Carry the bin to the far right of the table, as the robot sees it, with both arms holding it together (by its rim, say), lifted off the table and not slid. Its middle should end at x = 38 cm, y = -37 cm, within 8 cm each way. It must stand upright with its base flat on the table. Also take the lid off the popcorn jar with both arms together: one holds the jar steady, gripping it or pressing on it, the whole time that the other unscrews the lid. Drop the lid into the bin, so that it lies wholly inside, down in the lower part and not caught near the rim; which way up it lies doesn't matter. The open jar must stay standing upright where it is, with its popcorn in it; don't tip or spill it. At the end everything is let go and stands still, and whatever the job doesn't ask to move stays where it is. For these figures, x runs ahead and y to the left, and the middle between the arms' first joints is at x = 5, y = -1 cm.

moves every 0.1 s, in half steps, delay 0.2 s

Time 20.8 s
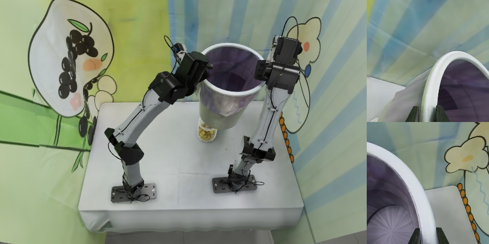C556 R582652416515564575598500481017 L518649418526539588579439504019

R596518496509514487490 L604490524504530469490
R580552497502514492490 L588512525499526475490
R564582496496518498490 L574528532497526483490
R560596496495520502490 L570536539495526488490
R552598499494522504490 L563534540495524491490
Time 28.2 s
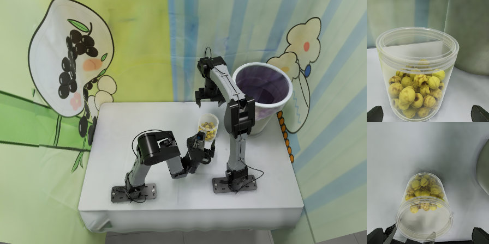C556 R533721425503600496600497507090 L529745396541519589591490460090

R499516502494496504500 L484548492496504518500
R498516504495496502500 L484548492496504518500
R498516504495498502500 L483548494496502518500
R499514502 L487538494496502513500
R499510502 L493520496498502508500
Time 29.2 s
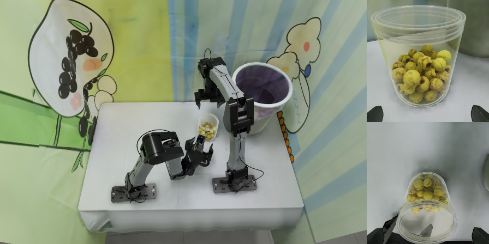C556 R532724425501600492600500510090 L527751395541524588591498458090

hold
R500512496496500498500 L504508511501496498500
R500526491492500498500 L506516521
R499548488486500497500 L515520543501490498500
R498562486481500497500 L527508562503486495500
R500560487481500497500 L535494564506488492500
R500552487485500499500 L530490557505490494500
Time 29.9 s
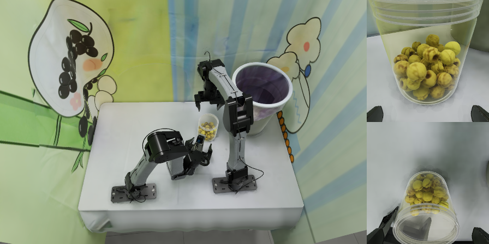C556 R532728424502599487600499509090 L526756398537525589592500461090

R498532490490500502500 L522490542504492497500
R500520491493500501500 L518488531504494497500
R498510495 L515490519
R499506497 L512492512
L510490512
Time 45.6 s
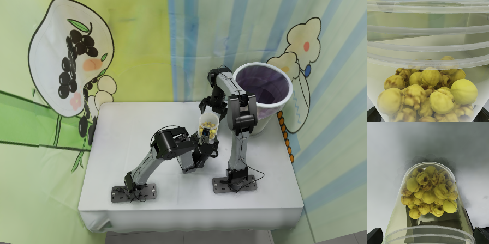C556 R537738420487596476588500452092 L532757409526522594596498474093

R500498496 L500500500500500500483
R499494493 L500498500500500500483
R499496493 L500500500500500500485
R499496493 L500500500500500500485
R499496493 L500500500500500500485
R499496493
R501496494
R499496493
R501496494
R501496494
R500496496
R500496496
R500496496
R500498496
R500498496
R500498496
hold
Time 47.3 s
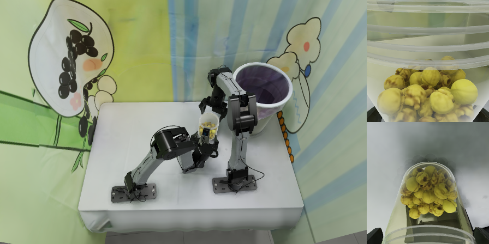C556 R537738419488596476588499452092 L532757409526522594596498474092

hold
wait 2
R498500499500500500484
R498500499500500500484
R497500501500494500486
R496500500500488500486
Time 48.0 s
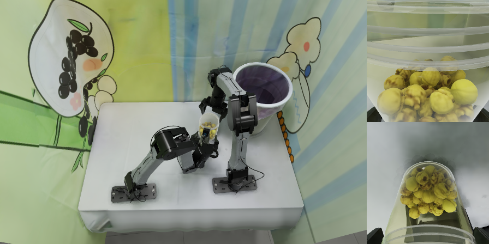C556 R537738419488596476588499452091 L532757408526522594596498474092

R493498501500472500486
R492498503500458500490
R487498503500434500490
R486498506497418501490
R482502505496400503490 L496504500
R480502504494392504490 L495506502
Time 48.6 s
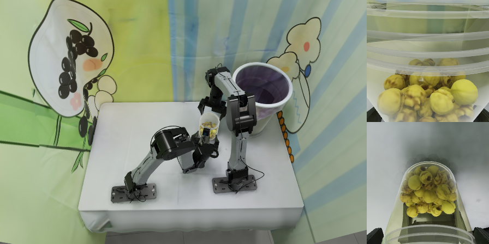C556 R536737419492597477593499463091 L532756408526521594596497474092

R479500501494386504490 L493506501
R479500501494384504490 L493504501
R481498497495384502490 L493506501
R482498496493384501490 L493504501
R483496494493386501490 L495504502
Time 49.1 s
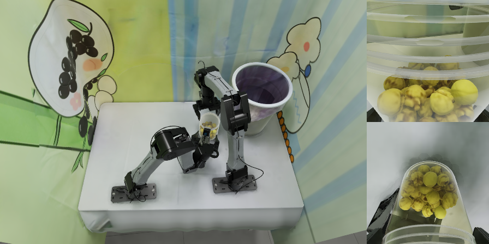C556 R532737419510597478595498531091 L533756408527521594596498473092

R488496492493388501490 L495506502
R493496492493406501490 L497506501
R499498493496428500490 L498502499
R502494496496456498490
R503490499498474499490
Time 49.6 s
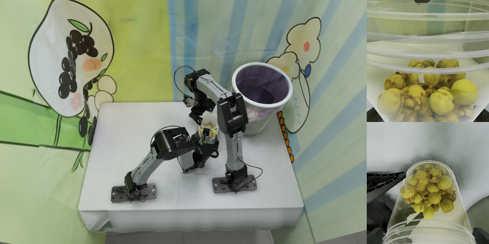C556 R529736417521597486558499581091 L532757409526522594596498474092

R504480500498484499490
R504472500498490499490
R504472502500492500490 L496502500
R503476504501492498490 L494502499
R503478504501494498490 L492506498
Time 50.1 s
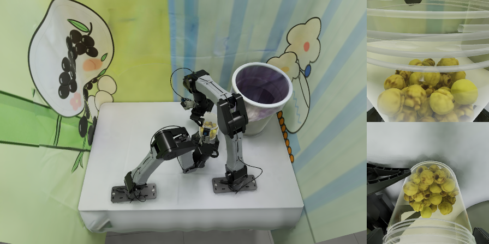C556 R529736416523596487548501588091 L533756409527521594596496473092

R503478504501494498490 L492506498
R501478503500494500490 L491506500
R501480503500494500490 L491506500
R501486503 L491510500499498506490
R502492501 L489512499499498506490
L491510500500496504490
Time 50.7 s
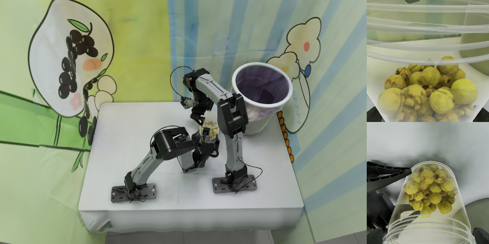C556 R529733417524596487546500589091 L533755409528520594596495472092

R494508504 L495502502
R493510505 L495502502
R494512508 L495500502
R494512508 L495500502
R496510505 L495500502
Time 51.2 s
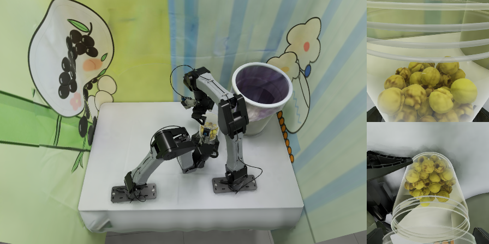C556 R530731415525596487544501590091 L533757408529522593596497471092

R496510505 L495500502
R498510504 L496500503
R499508502 L497500501
R503508499
R503508499
R503508499
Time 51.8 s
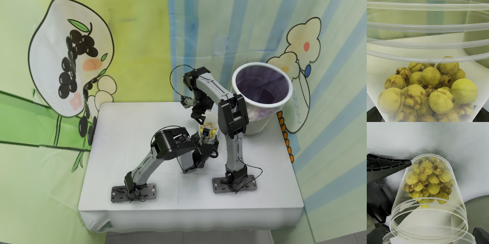C556 R529731416523597488544501590091 L532757408527522594596498473092

R503506499
R503496499 L502500501500502500514
R504486497
R505436498523512507490
R508386497545524518490
R513332495567536531490
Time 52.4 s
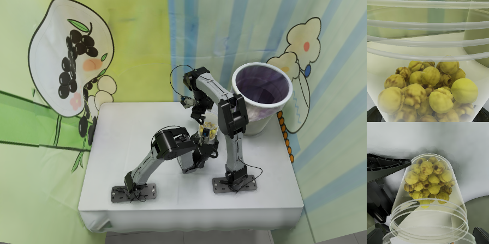C556 R529732416523596487545501589091 L532757408526522594596498473092

R520304492577544538490 L503500499497502501500
R525302499575548543490 L506494496496502500500
R529308505568548547490 L511492496495502497500
R545318518562550546490 L511490496495502497500
R560322523558552544490 L512492495493504496500
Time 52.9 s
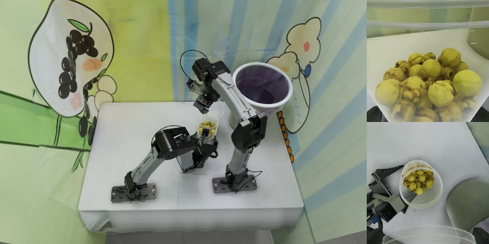C556 R531702415504597523565480573091 L531759409525524594597500474092

R591340529558562542490 L512492495495504497500
R616360528557572539490 L512492493495504497500
R646392525550578534490 L512490490497504496500
R660418518545580531490 L512488490497506496500
R667456519532572525490 L511488487497506496500
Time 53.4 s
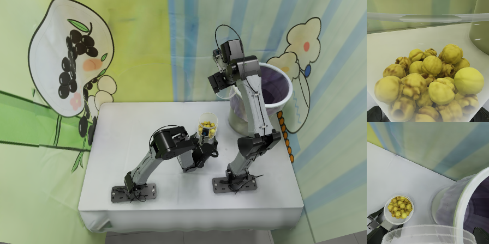C556 R546672424496580559593480532091 L530760409524528593597500475092

R663494522521562521490 L510488485497506496500
R642520529511548519490 L511488483500506496500
R619530529507538517490 L510488480500506496500
R582524523506528514490 L510490480499506497500
R558520513505524512490 L507488481499504497500
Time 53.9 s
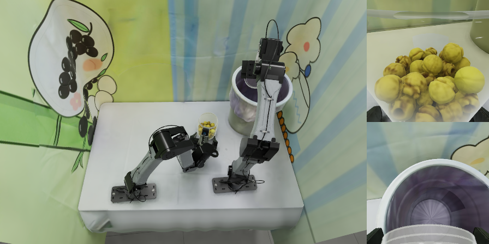C556 R580667432518567572598493483091 L530760409523529593597500476092

R530506502505514509490 L507488481500504496500
R518498495505510504490 L507488481500504496500
R510494494504506502490 L509490482500504496500
R511494492 L509488482500506496500
R509492491 L509488482500506496500
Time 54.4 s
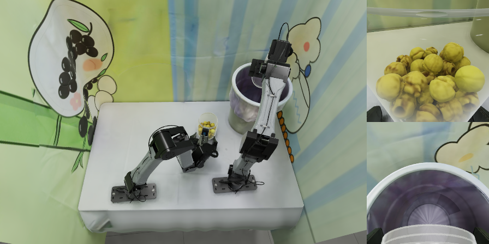C556 R588671435521567571596500472091 L530760408523529593597500476092

R509492491 L509490482499504497500
R509492491 L511490487
R506492492 L512488490500504496500
R504492493 L511488492500504496500
R501492494 L509490495
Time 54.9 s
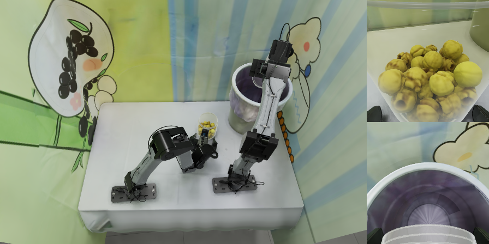C556 R589671435521567571596500471091 L530760407524529593597500475092

R501492494 L508488497
R500494496 L506490501
R499496497 L505490503
L505494503
L504494502
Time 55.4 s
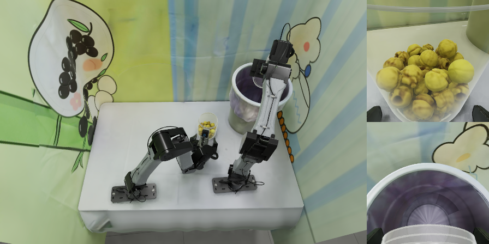C556 R589670434522566572596500471091 L530760406525529592597498474092

L503494504
L501496503
hold
hold
hold
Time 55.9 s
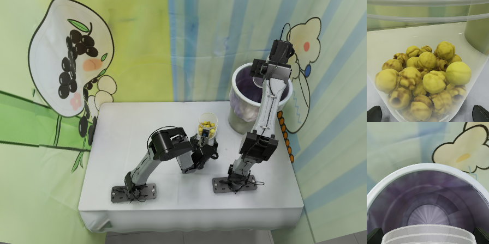C556 R589670434522566572596500471091 L531759406526529592596498474092

R500500500500500500514 L499496493
L496494485
L490484466
L483478449
L475468446
L473460451501492498500
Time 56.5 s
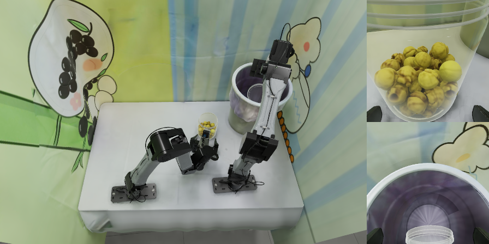C556 R589670434522566572596500471091 L531757402528529591596498471092

L472464466501490498500
L475472479504490497500
L478488491503490499500
L479502498502492501500
L482506500501492503500
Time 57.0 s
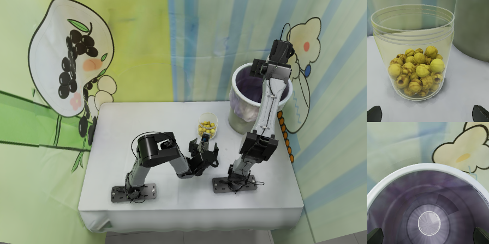C556 R589670434522566572596500471091 L530749394529529591595497470092

L484506501501492503500
L484504501502494501500
L486502502502494501500
L488504501
L493502501
